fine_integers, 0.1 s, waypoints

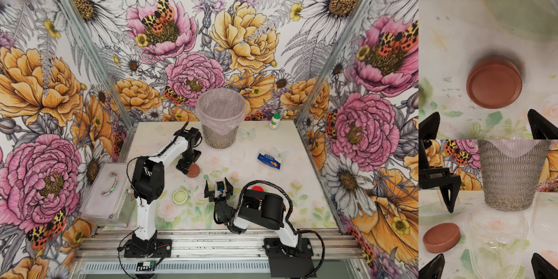R 274 2 83, 99 15 -5, 15 -99 -5, 95. L 367 139 76, -1 0 -100, 86 -51 -1, 95. Camera -109 30 909, 62 1 -78, -1 -100 -1
27385,184,8339,-21808,-1156,-20651,9489,36723,13931,7581,-27249,-15567,99,9464

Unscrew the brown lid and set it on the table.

26256,-913,7987,-22778,-1568,-20603,9540,36736,13920,7617,-27157,-15583,139,9540
